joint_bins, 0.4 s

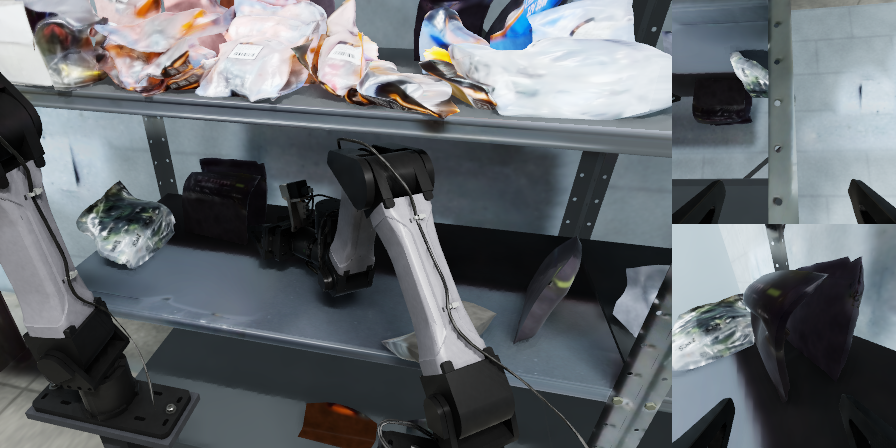R joints 35 139 63 75 -28 9, 409 157 65, 46 89 -2, 87 -45 -18, 79. L joints 95 93 83 -87 55 -78, 110 509 230, 82 0 -58, 2 100 3, 92. Camera -329 -153 531, 84 19 -51, 22 -97 0

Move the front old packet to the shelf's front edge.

119 129 135 120 110 130 217 128 128 128 128 128 128 255
